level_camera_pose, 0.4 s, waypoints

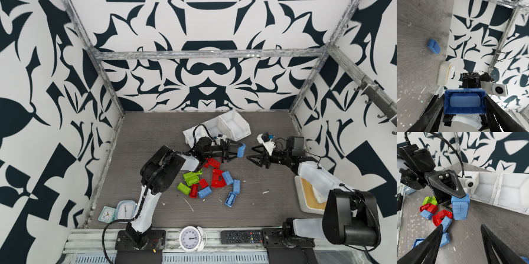R 243 718 424, -80 42 43, 55 22 81, 63. L 189 729 450, 99 5 10, 2 -96 26, 63. Camera 884, 0 79 61, 100 1 0
R561679356420542543555522581063 L547682362599505510502404526063

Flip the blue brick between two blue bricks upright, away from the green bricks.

R560676356419539543553519583064 L547681362600502508500403524052
